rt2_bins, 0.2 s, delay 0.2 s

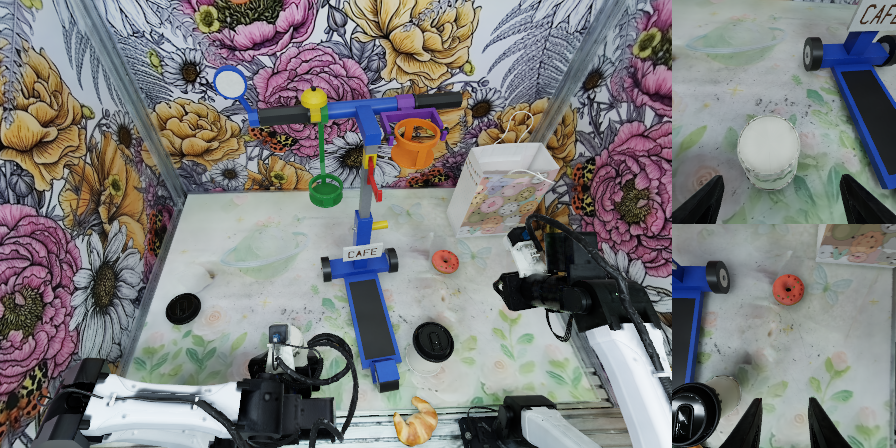R 234 -292 236, 56 9 -82, 15 -99 0, 34. L 139 160 139, 82 -4 -57, -1 -100 6, 85. Camera -109 72 860, 64 -2 -77, -3 -100 0

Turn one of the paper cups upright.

0 128 128 128 128 128 128 164 128 128 128 129 128 128 22
